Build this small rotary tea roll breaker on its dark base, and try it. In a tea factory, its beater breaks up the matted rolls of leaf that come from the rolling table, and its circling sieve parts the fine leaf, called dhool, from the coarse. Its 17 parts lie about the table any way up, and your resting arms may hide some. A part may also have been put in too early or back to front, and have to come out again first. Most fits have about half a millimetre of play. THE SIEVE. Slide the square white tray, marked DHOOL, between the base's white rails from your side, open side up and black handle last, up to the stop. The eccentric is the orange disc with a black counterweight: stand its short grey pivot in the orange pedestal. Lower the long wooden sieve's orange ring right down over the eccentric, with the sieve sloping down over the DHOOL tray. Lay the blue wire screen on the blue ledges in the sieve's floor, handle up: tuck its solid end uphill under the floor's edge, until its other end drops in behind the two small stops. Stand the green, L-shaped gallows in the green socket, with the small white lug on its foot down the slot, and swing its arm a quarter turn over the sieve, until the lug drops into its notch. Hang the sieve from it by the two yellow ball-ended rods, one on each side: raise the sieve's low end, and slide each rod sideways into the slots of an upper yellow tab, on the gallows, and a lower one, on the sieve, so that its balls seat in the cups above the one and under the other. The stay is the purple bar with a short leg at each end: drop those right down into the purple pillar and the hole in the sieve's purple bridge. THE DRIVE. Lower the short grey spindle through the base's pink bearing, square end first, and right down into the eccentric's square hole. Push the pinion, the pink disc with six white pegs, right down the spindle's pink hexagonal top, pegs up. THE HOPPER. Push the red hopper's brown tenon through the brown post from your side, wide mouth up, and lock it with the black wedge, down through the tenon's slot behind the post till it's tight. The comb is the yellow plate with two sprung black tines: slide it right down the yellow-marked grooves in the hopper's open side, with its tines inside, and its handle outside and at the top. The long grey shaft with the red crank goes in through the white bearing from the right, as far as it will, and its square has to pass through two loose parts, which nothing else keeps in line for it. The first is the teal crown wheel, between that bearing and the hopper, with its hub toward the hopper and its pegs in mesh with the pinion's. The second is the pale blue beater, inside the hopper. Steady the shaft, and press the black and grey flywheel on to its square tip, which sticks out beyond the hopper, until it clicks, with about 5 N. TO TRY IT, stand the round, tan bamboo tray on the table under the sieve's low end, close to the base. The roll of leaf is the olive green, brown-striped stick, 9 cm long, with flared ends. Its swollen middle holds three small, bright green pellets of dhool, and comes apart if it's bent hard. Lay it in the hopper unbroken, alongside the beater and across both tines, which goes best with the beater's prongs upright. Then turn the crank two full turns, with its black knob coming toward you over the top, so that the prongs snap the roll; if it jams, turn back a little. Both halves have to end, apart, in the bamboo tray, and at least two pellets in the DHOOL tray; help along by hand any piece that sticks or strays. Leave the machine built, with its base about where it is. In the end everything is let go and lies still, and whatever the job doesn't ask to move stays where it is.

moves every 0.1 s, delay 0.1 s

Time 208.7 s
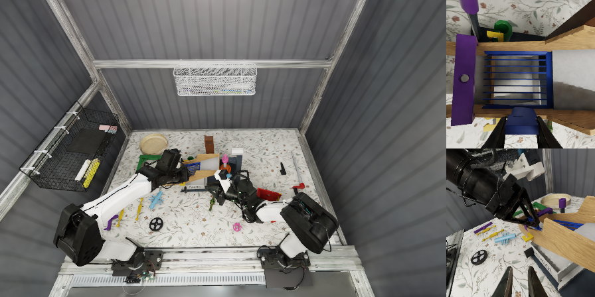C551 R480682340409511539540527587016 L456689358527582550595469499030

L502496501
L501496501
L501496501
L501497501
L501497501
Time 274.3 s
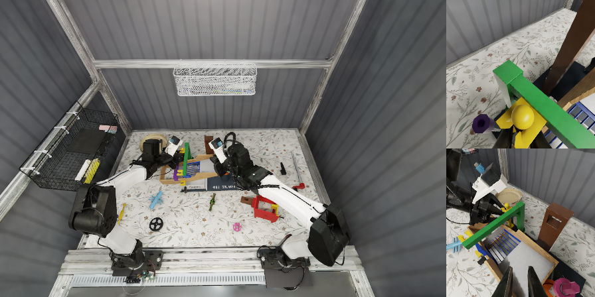C551 R487659362435542564570500571016 L449686387558552563574501432015

L499504500
L499507500
L499508500
L498511500
L498514500
L498514500
L498514500499500500514
L498513500498500500510
L498513500498500500508
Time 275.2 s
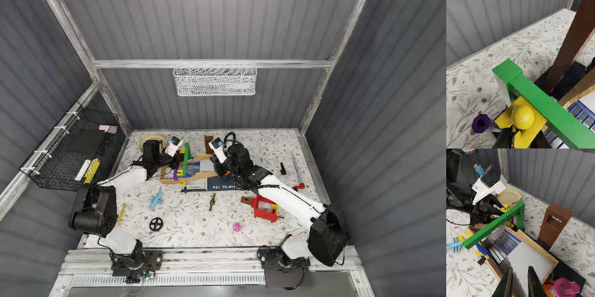C551 R487659362435542564570500571016 L450686387558550564574502432026

L498515498497500500500
L498516498496500500500
L498516497496500500500
L499515497496500500500
L500514497496500500500
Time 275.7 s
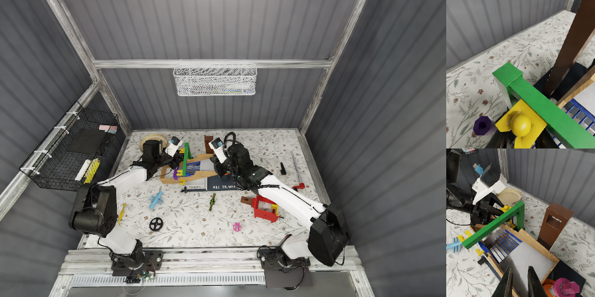C551 R487659362435542564570500571016 L450687387558550564574502432025

L500510498497500500500
L500504499
hold
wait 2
L493494492
L486489485499499500500
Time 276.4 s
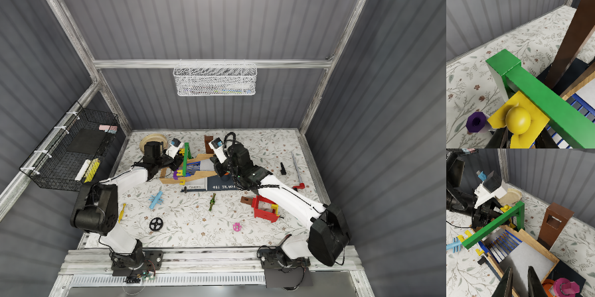C551 R487659362435542564570500571016 L450690386558552563573501432025

L479481476
L475471471500499501500
L477466469
L479471468
L487475471498500502500
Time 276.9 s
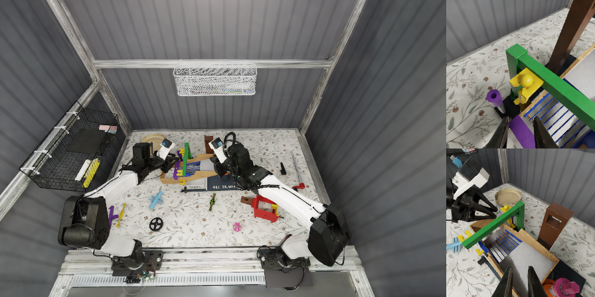C551 R487659362435542564570500571016 L440681379556551565575501434025

L494475475496498503500
L500470479496496504500
L502463484497494505500
L502456485498492506500
L500454483497489506500
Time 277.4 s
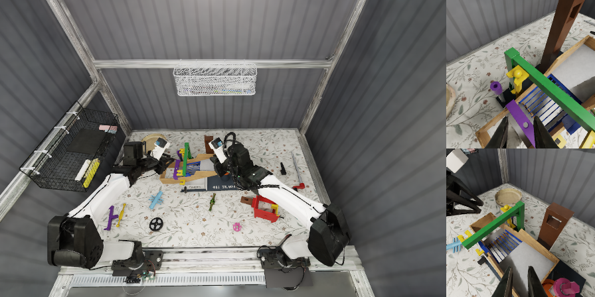C551 R487659362435542564570500571016 L439673372553555565577502436025

L496453477494486507500
L493451471493484507500
L485450460491481508500
L478452449489479509500
L471467445487479509500
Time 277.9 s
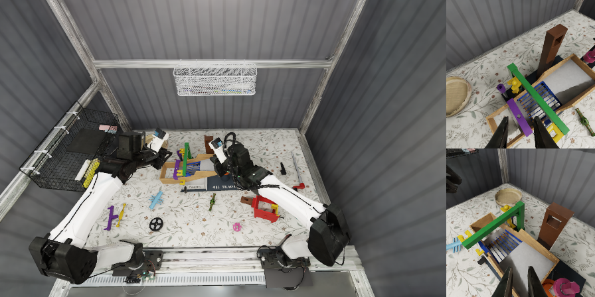C551 R487659362435542564570500571016 L440650363539561569584507447025

L466482445487480508500
L463495446486481508500
L471501459489485506500
L472502461491487505500
L470505461493488504500
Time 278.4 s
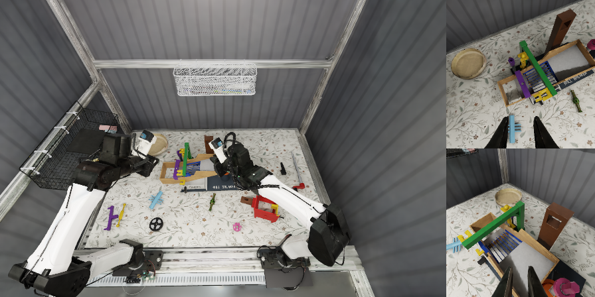C551 R487659362435542564570500571016 L432645349524571566591507460025

L467506456493488504500
L472506464495490503500
L472513466494490503500
L471520468493491503500
L468525465492490503500
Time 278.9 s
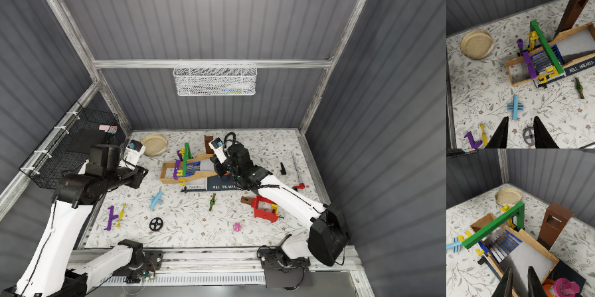C551 R487659362435542564570500571016 L422649336514576563595507470025

L475517470495493503500
L478517471496495502500
L478521472495496502500
L474528469494496502500
L483521475495499502500
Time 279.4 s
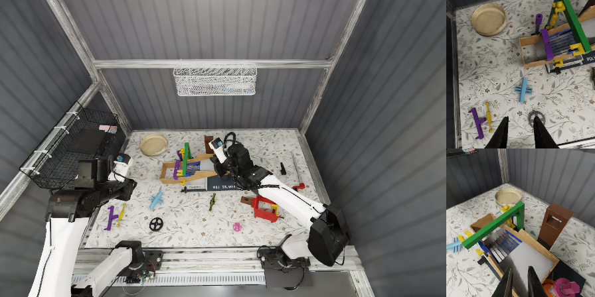C551 R487659362435542564570500571016 L411657327505580560598507482025

L486521476496501501500
L486523476497501501500
L485525477496500501500
L486527476496501501500
L487527478497503500500
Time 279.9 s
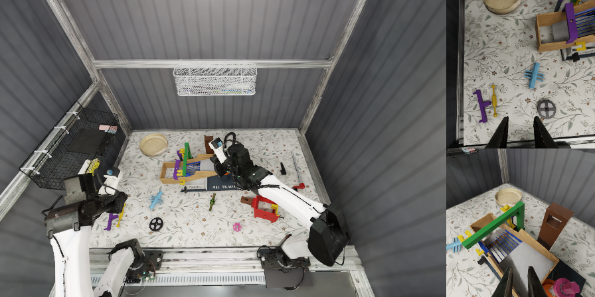C551 R487659362435542564570500571016 L403665320501582557599507489025

L485532476497502500500
L486533477497503500500
L495524484498506500500
L496523486499506500500
L494525487499506500500
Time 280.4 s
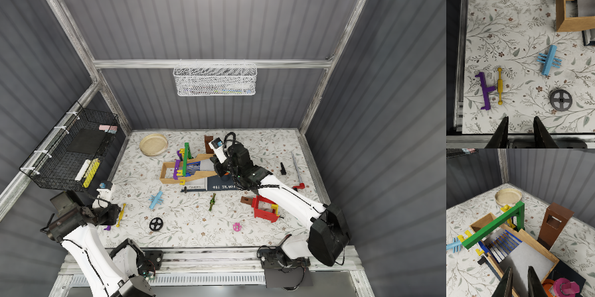C551 R487659362435542564570500571016 L394679312498585553600505495025

L491529485499503499500
L490528487499503500500
L491524491500505500500
L491523493500504500500
L492521494500504500500
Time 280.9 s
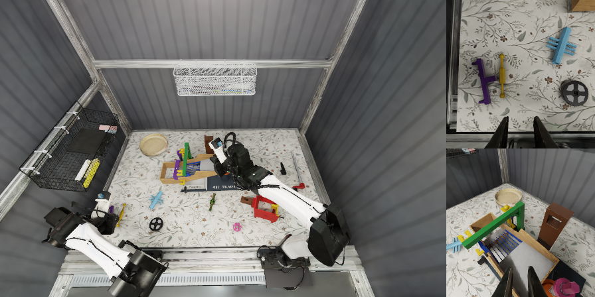C551 R487659362435542564570500571016 L387691306499587550600503498025

L492520495500503501500
L493518495
L493517496500501500500
L494516496
L494516497
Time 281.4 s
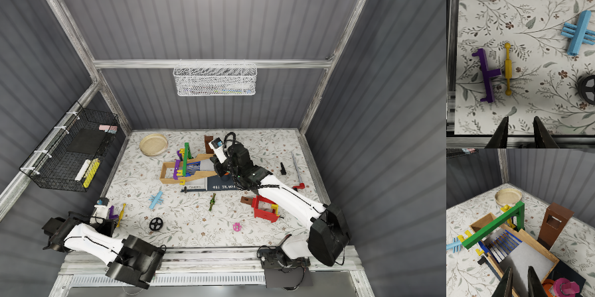C551 R487659362435542564570500571016 L383698304498587549600503499025

L495516496500500499500
L495515497
L495515497
L495515497500500499500
L495514497
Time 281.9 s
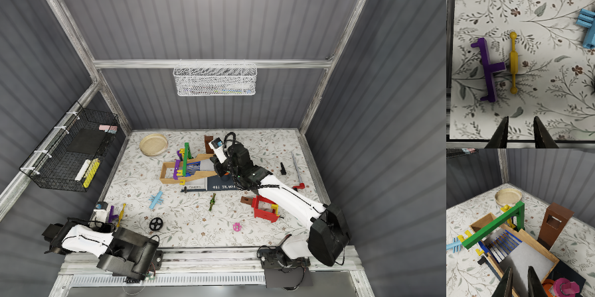C551 R487659362435542564570500571016 L379705303498588547600502500025

L496513498500500500500
L496513499500499500500
L496513499
L497510506
L498508510
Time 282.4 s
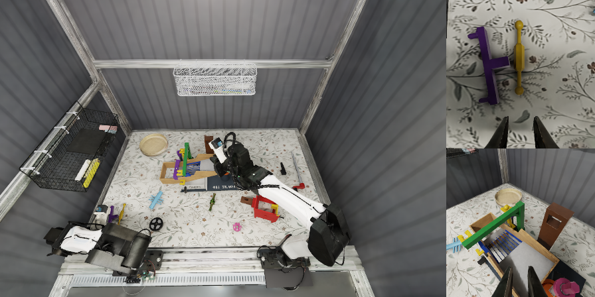C551 R487659362435542564570500571016 L376712302498588547600501501025

L500504512500499498500
L501502511500498498500
L502502509499497497500
L503501508499497498500
L504502507498497497500
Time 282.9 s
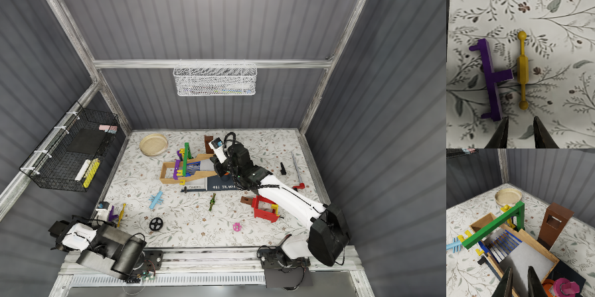C551 R487659362435542564570500571016 L376713307498587549600502499025

L504502506498497497500
L504502505498497497500
L503501502498497497500
L503501499498497497500
L503501497498497497500
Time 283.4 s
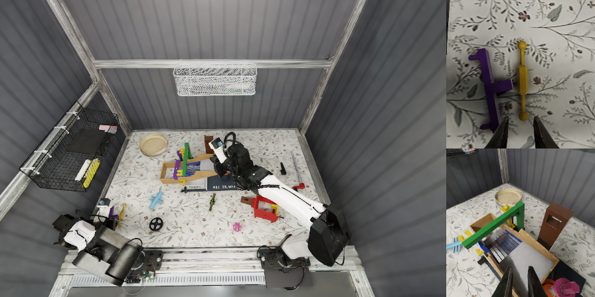C551 R487659362435542564570500571016 L376713311498587549600502500025

L504501497498498498500
L504501497498498498500
L504501497498499498500
L504500497
L504500498
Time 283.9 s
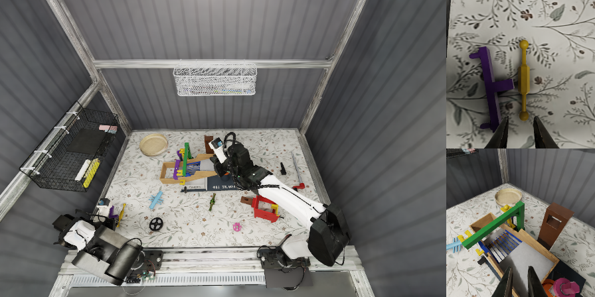C551 R487659362435542564570500571016 L375713310498588548600501502025

L504500498
L503499499
hold
hold
hold
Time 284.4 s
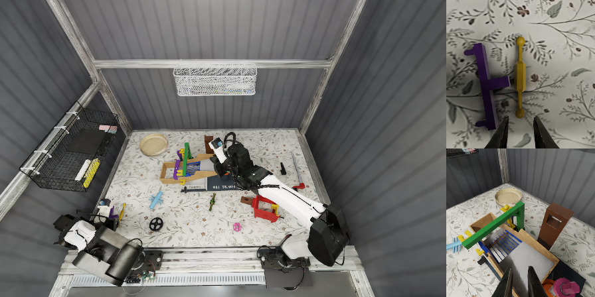C551 R487659362435542564570500571016 L377714310500588547600499502025

hold
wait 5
L498505504
L497510507
L497515509
L497518508
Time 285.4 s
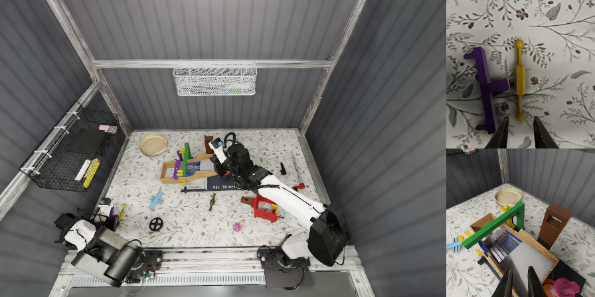C551 R487659362435542564570500571016 L377715311500588547600500500025

L497517506
L495512504
L495510504
L496510504
L498512504
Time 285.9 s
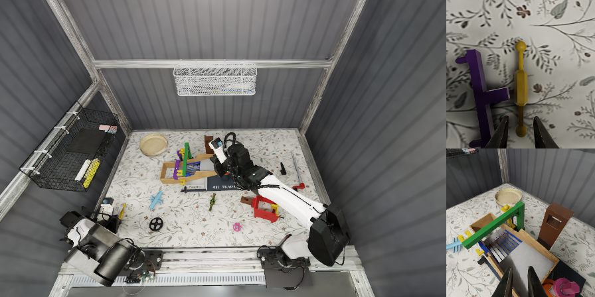C551 R487659362435542564570500571016 L376718314500588548600500501025

L499513504
L498512503
L498509502
L498506500
L499505499
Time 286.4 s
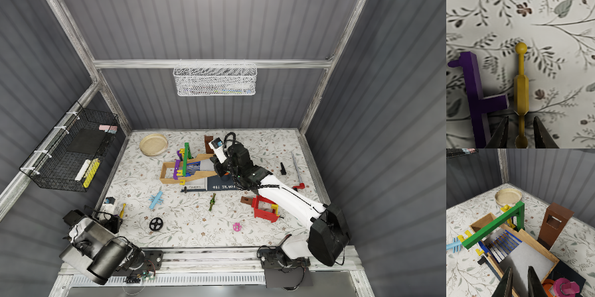C551 R487659362435542564570500571016 L376721315500588547600500501025

L501505499
L501505499
L501505499
L500503499
hold
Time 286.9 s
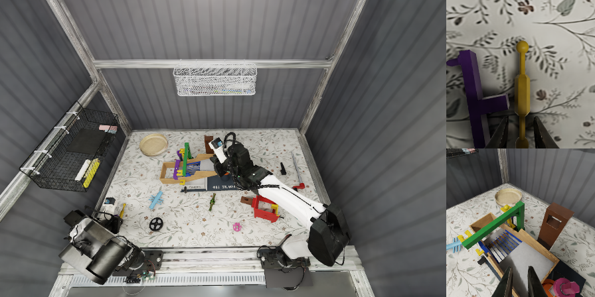C551 R487659362435542564570500571016 L376722314500588547600499502025

hold
L501501499
L502501499
L502501499
L502501499
L502501499499500500475
L502501499499500500475
L502501498499500499491
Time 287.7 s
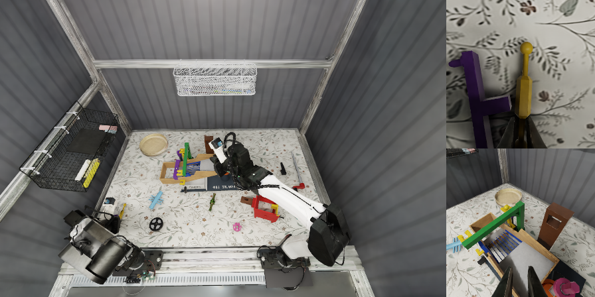C551 R487659362435542564570500571016 L375722315498588548600501502007

L503502497
L503502497
L503502497
L503502497
L503502498
L504502498
L504502498
L503502497
L503501498
L503501498
L504501498
L503501498
L503502498
L503501498
L503501498
L503501498
L507495498
L511488499
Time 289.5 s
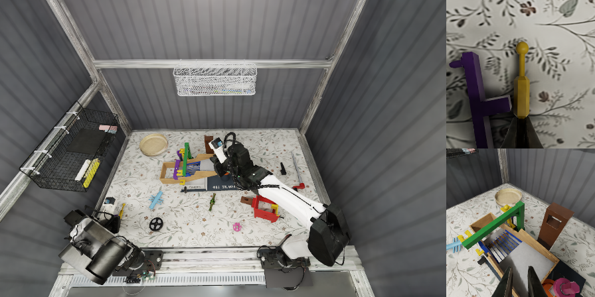C551 R487659362435542564570500571016 L376722315499588547600500502005

L519487503
L522486510502499502496
L520489515504497504496
L518491517505495504496
L513492518505494505496
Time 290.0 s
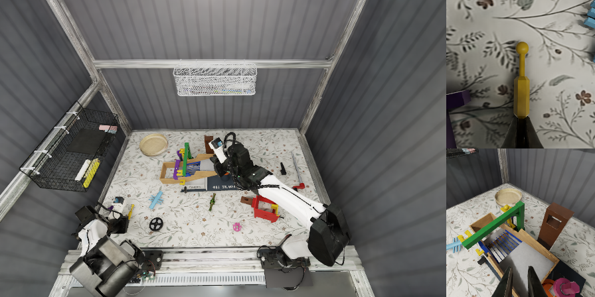C551 R487659362435542564570500571016 L388720313505591542600496498005

L510491520506493505496
L501490519507493505496
L499490519507492505496
L499490519508493504496
L501490519508494505496
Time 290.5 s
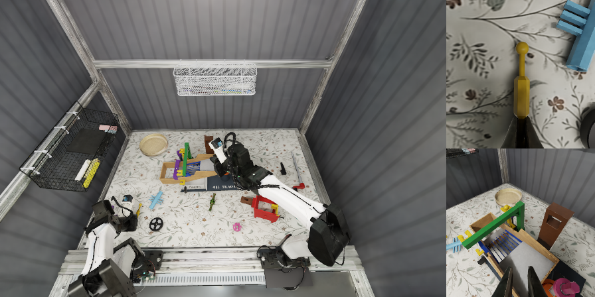C551 R487659362435542564570500571016 L397720315503592540600496501005

L497490518508495504496
L495493517508495504496
L494495518509496504496
L494497519509497505496
L494497518509498505496
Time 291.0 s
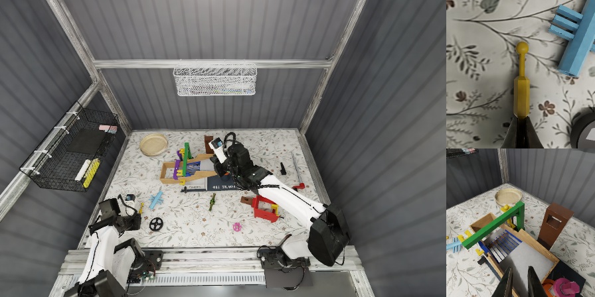C551 R487659362435542564570500571016 L399721316501591542600497504005

L493499516508498504496
L493501514507498503496
L493500513506499503496
L493499511506499503496
L494499510505499503531
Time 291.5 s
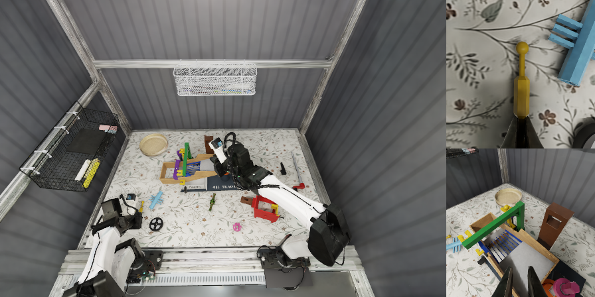C551 R487659362435542564570500571016 L398721318500590544600498504005

L494499509504499503531
L494497510505499503522
L500500500500500500500
L500500500
hold
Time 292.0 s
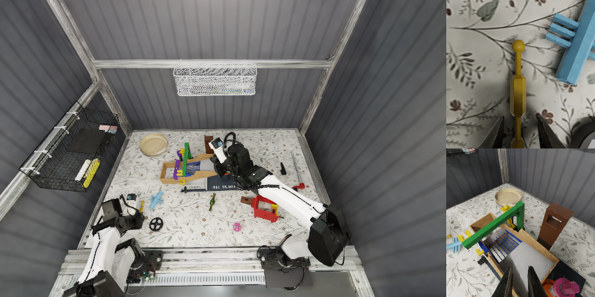C551 R487659362435542564570500571016 L399722318502590544600496503034

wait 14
L501500500
hold
hold
hold
hold
hold
L501492495
L501485491
L501477486
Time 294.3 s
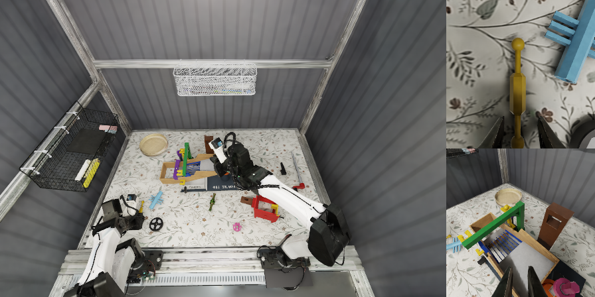C551 R487659362435542564570500571016 L400722316502590543600496504034

L500469486
L497467499498501501500
L496468510495503502500
L495477519489503502500
L491482525486501503500
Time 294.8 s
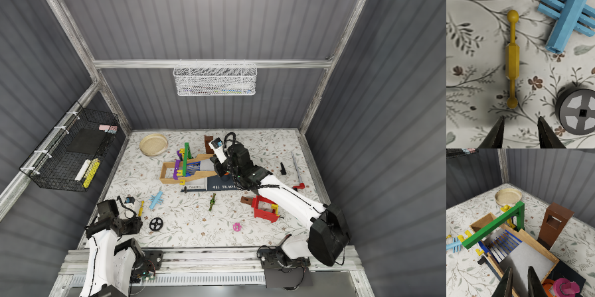C551 R487659362435542564570500571016 L402716309505596529600494502034

L488484531486498504500
L486485534486497505500
L487485536487497505500
L488486534488497504500
L491488528494497504500
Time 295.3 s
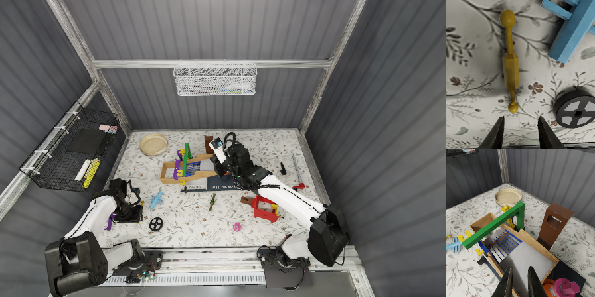C551 R487659362435542564570500571016 L401714315505600499600495502034

L492490524494498503500
L494491521494498503500
L494491523493499502500
L495492521497499502500
L495492519497499502500
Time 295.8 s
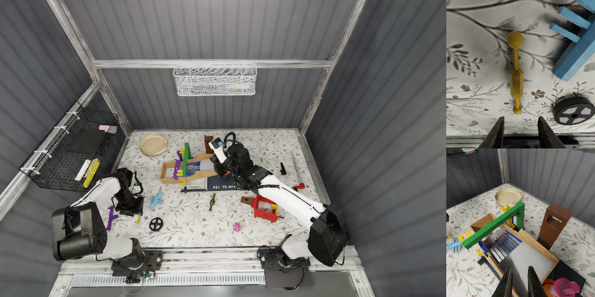C551 R487659362435542564570500571016 L399713319503598481600497503034

L496493520496499502500
L496493522494499501500
L496495520496499501500
L496495516
L497495512
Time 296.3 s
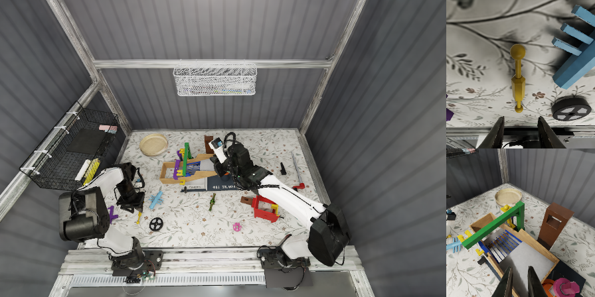C551 R487659362435542564570500571016 L399712322503595470600498503034

L498495513504499501500
L498496515505499501500
L497496515505499501500
L498497514504499501500
L498499509503500501500
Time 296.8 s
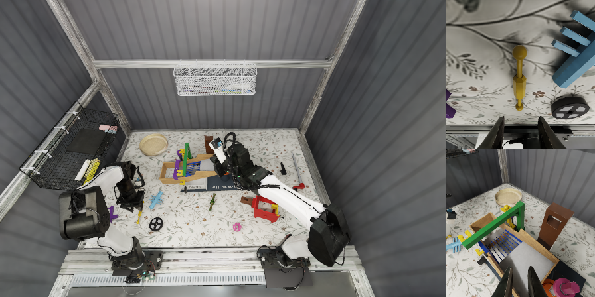C551 R487659362435542564570500571016 L399711323503596471600498504034

L499501505
L500501503
L499501503
L499501503
L499501502
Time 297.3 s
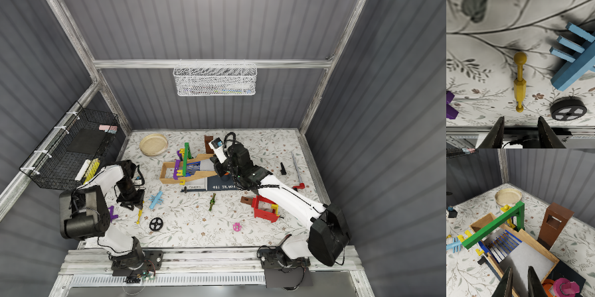C551 R487659362435542564570500571016 L398711325502596473600499504034

hold
hold
hold
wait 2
L500509497
L500516495
